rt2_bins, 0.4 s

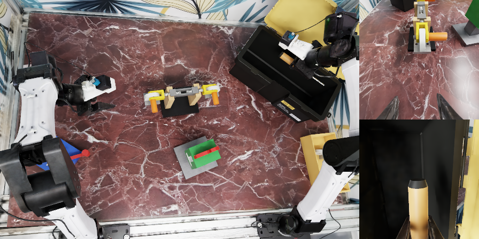R 514 -330 157, 30 0 -95, 74 -63 24, 21. L 404 265 109, 14 -81 -57, -99 -16 -2, 51. Camera 153 197 857, 23 -18 -96, -4 -98 17

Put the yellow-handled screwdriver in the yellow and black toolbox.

0 129 125 114 130 127 129 255 128 128 128 128 128 128 119
